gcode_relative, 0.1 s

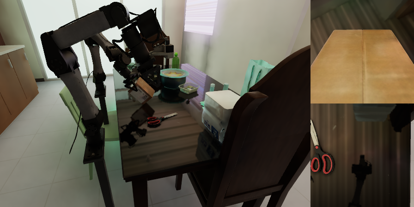R 268 -355 298, 45 -1 -89, -2 -100 0, 92. L 258 22 123, 60 -19 -78, -43 -89 -12, 80. Camera 124 -916 501, 22 85 -47, 97 -26 0

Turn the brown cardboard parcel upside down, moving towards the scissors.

T2 G91 G1 X-3.2 Y-8.9 Z-4.0 A-1.6 B-4.4 C0.2 S69.2
